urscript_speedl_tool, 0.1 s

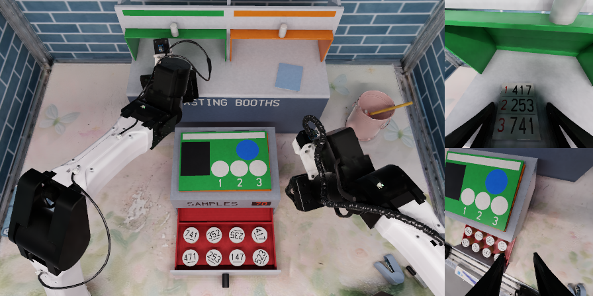R 156 686 252, -31 89 33, 93 20 32, 45. L -130 667 535, -10 48 87, 99 -2 12, 80. Camera 867, -1 89 45, 100 1 0

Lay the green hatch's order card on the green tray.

speedl(in_tool([0.000, 0.000, 0.000, 0.00, 0.00, 0.00]), a=5) # right
rq_move(130) # right
speedl(in_tool([0.006, 0.001, -0.002, 0.00, 0.00, 0.00]), a=5) # left
rq_move(39) # left
